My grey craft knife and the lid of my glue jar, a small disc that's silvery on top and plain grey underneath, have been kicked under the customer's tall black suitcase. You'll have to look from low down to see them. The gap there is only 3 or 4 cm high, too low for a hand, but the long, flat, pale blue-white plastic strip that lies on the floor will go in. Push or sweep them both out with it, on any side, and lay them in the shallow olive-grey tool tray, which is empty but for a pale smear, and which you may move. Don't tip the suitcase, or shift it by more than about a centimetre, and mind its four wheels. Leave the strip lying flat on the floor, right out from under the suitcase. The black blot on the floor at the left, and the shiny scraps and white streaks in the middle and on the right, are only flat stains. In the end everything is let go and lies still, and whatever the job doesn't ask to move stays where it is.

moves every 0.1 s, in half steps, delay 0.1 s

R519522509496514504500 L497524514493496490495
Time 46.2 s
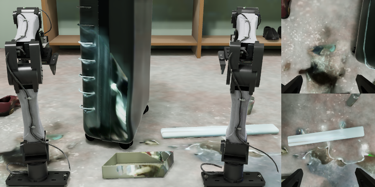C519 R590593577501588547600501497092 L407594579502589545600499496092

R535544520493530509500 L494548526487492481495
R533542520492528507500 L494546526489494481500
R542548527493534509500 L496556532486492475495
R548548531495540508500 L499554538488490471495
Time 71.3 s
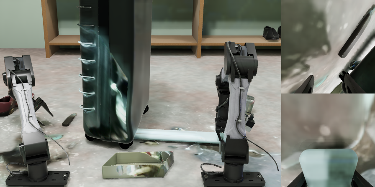C519 R582664575500600502482502402069 L399658614566574508565437543053

R425502553498510500500
R425502551496508500500
R423504547494506500500
R421504543494506500500
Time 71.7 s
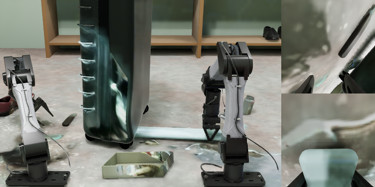C519 R570663584500600504486504401069 L399658614566574508565437543053

R416506540492506499500
R414506536492506499500
R439506522492508499500
R443506518492508499500
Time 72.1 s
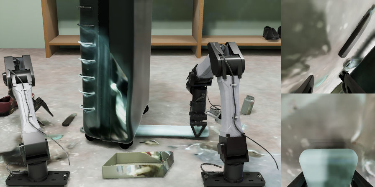C519 R558663591500600504490504401069 L399658614566574508565437543053

R447504518492508499500
R441506522492506501500
R451506517494506500500
R457506513494508500500
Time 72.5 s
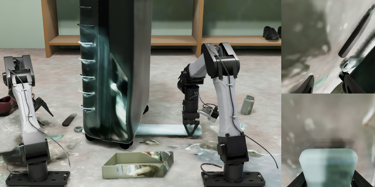C519 R552663594501600503491503400069 L399658614566574508565437543053

R459506511494508500500
R457506513494506500500
R457506513496506500500
R461506511496506502500
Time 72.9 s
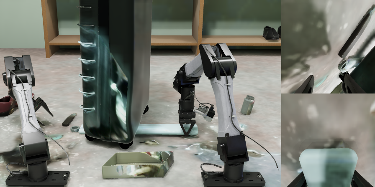C519 R549663596501600502492502400069 L399658614566574508565437543053

R461506511496506502500
R461506511496506502500
R457506513496504502500
R463506511496506502500
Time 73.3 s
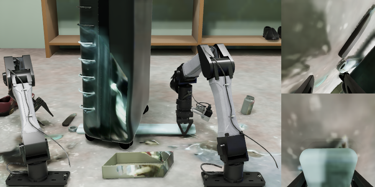C519 R546663597502600502493502400069 L399658614566574508565437543053

R468506508496506502500
R472506504496506502500
R474506504496506502500
R474506504496506502500
R474506504496506502500
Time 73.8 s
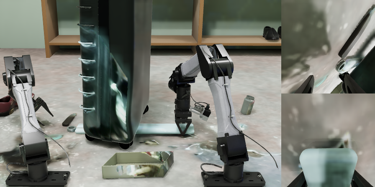C519 R545663597502600502494502400069 L399658614566574508565437543053

R478506501496508502500
R490504499496508502500
R500504496496506500500
R506504496
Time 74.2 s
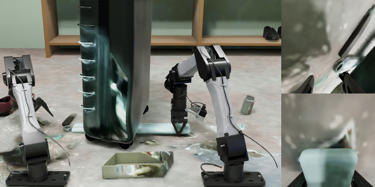C519 R541664598500600502492502400069 L399658614566574508565437543053

R508502497
R508502499
R506502502
R506502502
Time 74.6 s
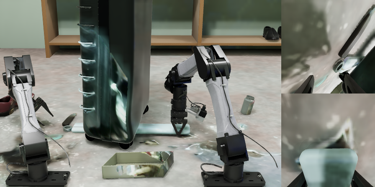C519 R541664598500600500491500400069 L399658614566574508565437543053

R504502502
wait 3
R532500498 L506494504502504506500
R562500496 L511488507505510514500
R590500492 L513482509507514520500
R578498491 L511484509507512518500
R574488493506492500500 L509484513509512519500
R576484493510490499500 L505486514510514523500
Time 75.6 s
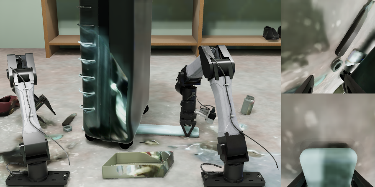C519 R552666597500600496486496401069 L402656614562578506571440538053

R590484492510488499500 L505486516510516527500
R572484495510488499500 L503488514509512521500
R570484499510488499500 L503488518510512523500
R572484499510486499500 L501488520512514525500
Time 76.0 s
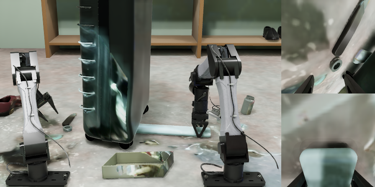C519 R564666595499600496485496401069 L404654615556583504578446532053

R586484494510486499500 L503488522512516527500
R570484493510488497500 L503488522511512521500
R570484493510486497500 L504488526514514523500
R572486495510486497500 L502490528516514525500
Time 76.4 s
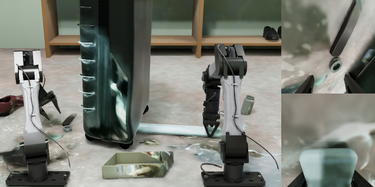C519 R575666595498600496484496401069 L407653616549587502584453526053

R586484494510484497500 L504490530516516529500
R570484493510486497500 L504490528516514523500
R570484493510486495500 L506492528516514523500
R572484493510484495500 L504496528516514525500
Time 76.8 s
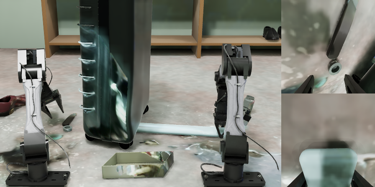C519 R587666594498600496485496401069 L409652617540591502590460518053

R586484492510484495500 L506498528516516529500
R570484495510486495500 L504498524514514523500
R570484497510486495500 L505502522512514523500
R574484501510486495500 L503506520512514525500
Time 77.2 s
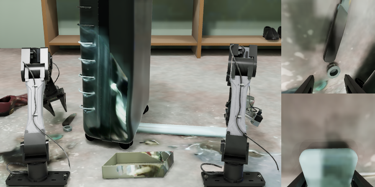C519 R598666592497600497485496401069 L412652620532595504594468510053

R588484502510484495500 L507506522512518529500
R573484505508486495500 L503504520512514523500
R572492503506486496500 L508500524512516523500
R572502497502486496500 L504500524512516525500
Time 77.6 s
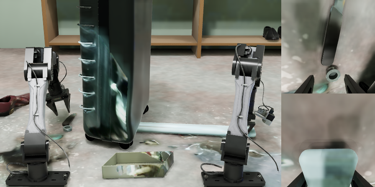C519 R610664592498600501485500401069 L415652621524597505597476503053

R578506493500486498500 L504502524514516527500
R567504489498488498500 L502500524514514523500
R559500490498486498500 L502498524513514521500
R548500493498486498500 L497498522511512521500
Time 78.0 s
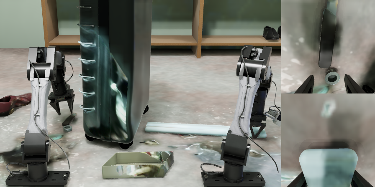C519 R620665592498600501485501401069 L418653622516599506599484497053

R543500491498486498500 L497498522511512519500
R541502489498488498500 L497498522511510517500
R535500488498488498500 L497498520511510515500
R529500490498488498500 L495498520511508515500
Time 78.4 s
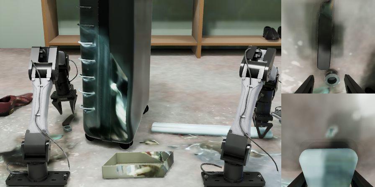C519 R627665592498600501486501401069 L419653623511599507599490492053

R526500492498488498500 L495498518509508513500
R524500492498488498500 L495498516509506513500
R524500492498488498500 L497498516509508511500
R526500492498490498500 L495496518509506511500
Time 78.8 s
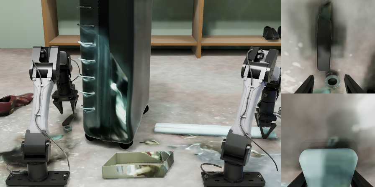C519 R630666592498600501487501401069 L420653624508599508599493490053

R520500493498490496500 L495496516509506511500
R513500491498490496500 L495498516509506509500
R509500491498490498500 L493498516509504509500
R510500493498490498500 L493498515509504507500
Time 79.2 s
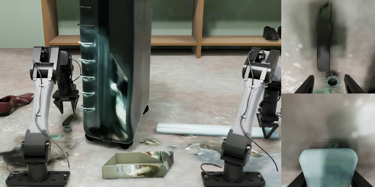C519 R632666592498600501487501401069 L420653624506599508599495489053

R510500493498490496500 L493498515507504508500
R510500493500490496500 L495498512506504506500
R508500493500490498500 L497496510504502504500
R506500494500492498500 L499498508
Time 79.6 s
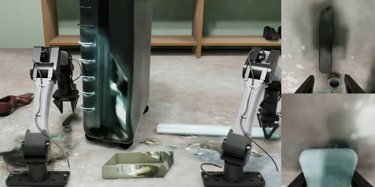C519 R632666591498600501488501401069 L419653625504599510599498488053

R502500496500494498500 L500498504
hold
hold
hold
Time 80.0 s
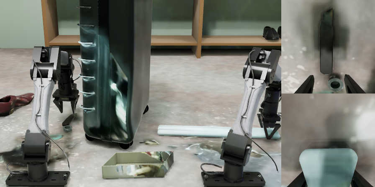C519 R633666591499600501491501400069 L419653626503599511599499487053

hold
hold
hold
R500496504
R500494506
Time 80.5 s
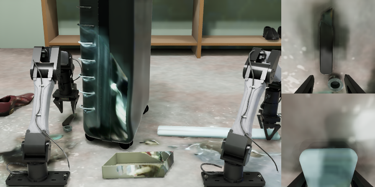C519 R633666590499600500492499400069 L419653626503599511599499487053

R502494506
R502494506
R502496504
R502496504
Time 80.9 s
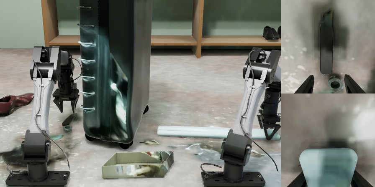C519 R633666590499600500492499400069 L419652626503599512599499487053

R502496504
R502496504
R500496504502502498524 L499524508488502501500
R502496504502502498524 L497546520476504504500
R502496502502502498515 L495570518472504504500
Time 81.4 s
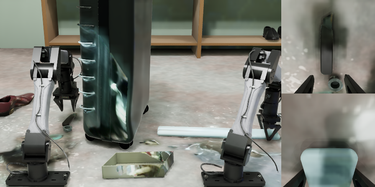C519 R633666590499600500492500400084 L419650629503599514599499487053

L493604492462504505500
R498470498 L493610460460504505500
R498442498 L494594464470502504500
R498416496 L494566468478502503500
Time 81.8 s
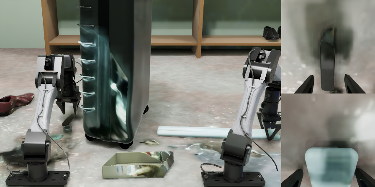C519 R633665591500600502492502400091 L419659634503600507599498486053

R498396496 L494552472482502503500
R493392492494502504500 L494552472482502503500
R489404485492502507500 L494552472482502503500
R485434479489502509500 L494552472482502503500
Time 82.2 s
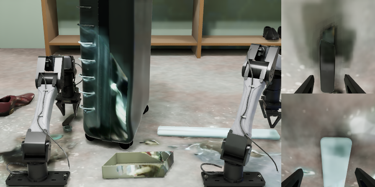C519 R635650594503600506492506401091 L419660634503600506599498486053

R480464473487502509500 L494552472482502503460
R482482475489502509500 L494550474484502503460
R487490481490502507500 L497538480488502503467
R489490487494502504500 L495518486492500503486
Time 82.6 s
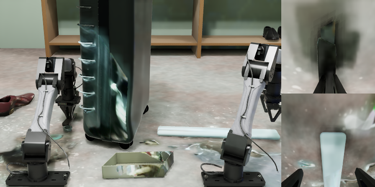C519 R634645592501600503492503400091 L420663632503600502599498485008

R491490491494502504500 L489518487492500505500
R491490491494502504500 L485518487492498503500
R493490492 L487520487492498501500
R496494496 L487520487492498501500
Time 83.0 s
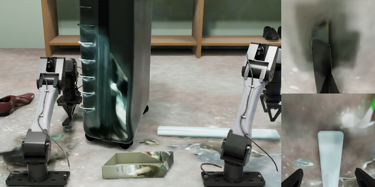C519 R634644591500600502492502400091 L421663632502600502599499484000

R496500498 L487502485492498501500
L487488483492498501500
R500504502 L487478481492498501500
R500506502 L487478481492498501500
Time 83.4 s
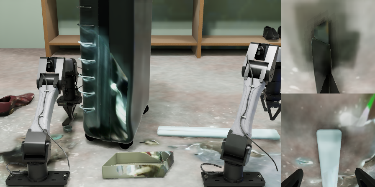C519 R633643590499600501491500400091 L421663631502600501599498484000

R500506502 L487470487
R500508502 L488464495
R500506502 L488460499
R500506502 L490454499
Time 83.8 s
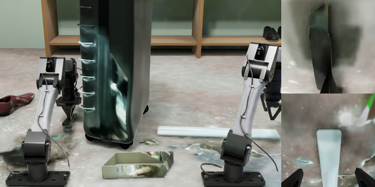C519 R633643590499600501491501400091 L420663628501600496599498484000

R500506502 L490450501506496500500
R500506502 L490446501508496499500
R500506502 L490444501508496499500
R500506502 L490444505510496499500
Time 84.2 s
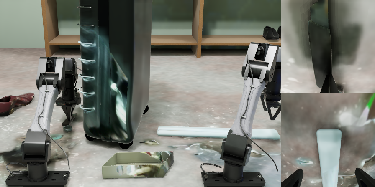C519 R633643590499600501491501400092 L420663627501600494599498484000

R500506502 L490444505510496499500
R500506502 L490444507510496501500
R500506502 L490444507510496499500
R500506502 L491444509512496499500
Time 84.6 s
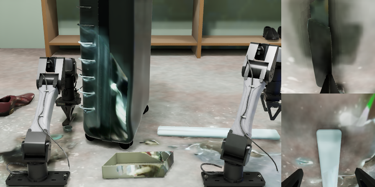C519 R633643590499600500491500400092 L420663626501600493599498484000

L491444511512496499500
L493446511512498499500
L497454510512498499500
L500470506508500499500
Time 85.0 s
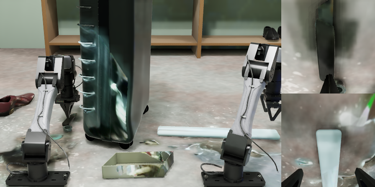C519 R633644590499600500491500400092 L419658627501600496599498485000

L502492500
L502510498
L502516498
L502514498
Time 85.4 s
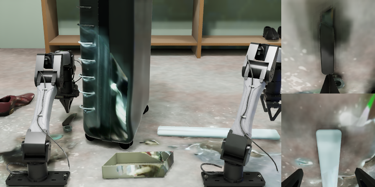C519 R633644590499600500491500400092 L419654628501600500599499485000

L502514498
L502514498
L502514498
L502514498
L502514498
L502514498
L500516502496500500540
L500518506496500500540
L501524512498500500534
L501524514498500500511
L501526514500500500506
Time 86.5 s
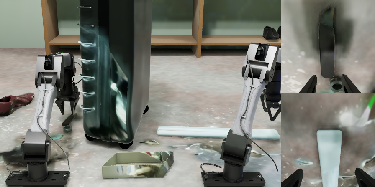C519 R633644591499600500491500400092 L419657628501600498599499485046

L501526516
L501526516
L501526516
L503530516
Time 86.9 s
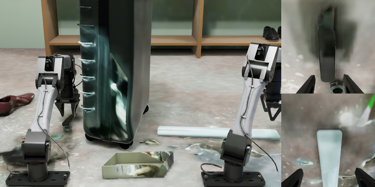C519 R633644591499600500491500400092 L419659628501600497599498485049

L503532512
L503536510
L503538508
L503534512
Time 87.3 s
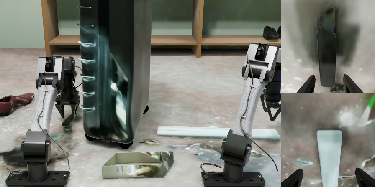C519 R633644591499600500491500400092 L419661629501600498599499485049

L503528512
L503522510
L503518508
L503518508
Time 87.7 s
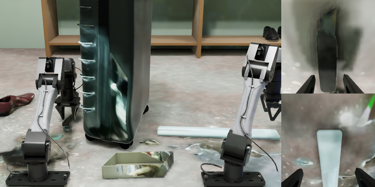C519 R633644591499600500491500400092 L419663629501600498599499485049

L503516508
L503516508
L502514506
L502510504
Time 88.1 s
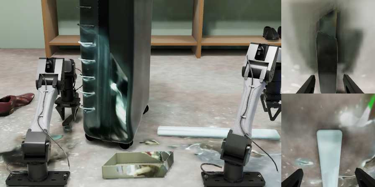C519 R633644591499600500491500400092 L419664630501600498599499485049

L502504502
hold
hold
hold
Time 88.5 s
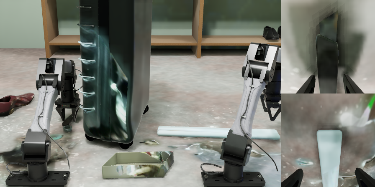C519 R633644591499600500491500400092 L419665630501600499599499485049

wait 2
L500500500500500500494
L498502500500500500494
L500502500500500500482
L500502500500500500482
L500500500500500500482
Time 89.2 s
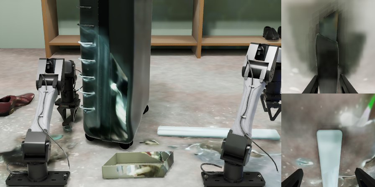C519 R633644591499600500491500400092 L419666630501600498599499485034

L500500500500500500482
L500500500500500500491
L500500500500500500491
L500500500500500500491
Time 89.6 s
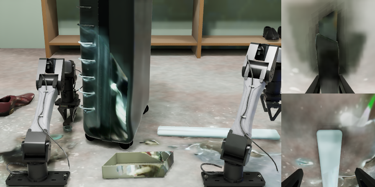C519 R633644591499600500491500400092 L419666630501600498599499485030

hold
L500480498
L500460494
L497440486
L497420478
L497422482
L499424490
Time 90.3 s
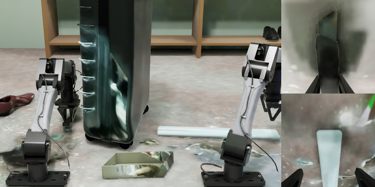C519 R633644591499600500491500400092 L419665628501600495599498485030

L498424498510500499490
L498424502512500499490
L500424502512500499490
L498426502512500499490
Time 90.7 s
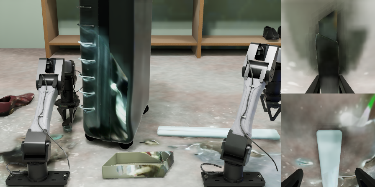C519 R633644591499600500491500400092 L418665627501600493599498485030

L498432504510500499490
L498450504508500499490
L498476504
hold
